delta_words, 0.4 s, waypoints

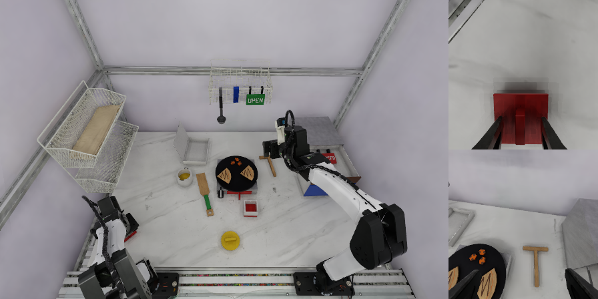R 214 641 584, -15 52 84, 98 -3 19, 91. L -381 858 304, -24 94 24, 71 0 71, 37. Camera 890, 1 76 65, 100 -1 0

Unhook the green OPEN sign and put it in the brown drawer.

R left 27 up 63 away 57 tipaway 21 cw 6 tipleft 2 open 1 L right 0 tipaway 0 close 1
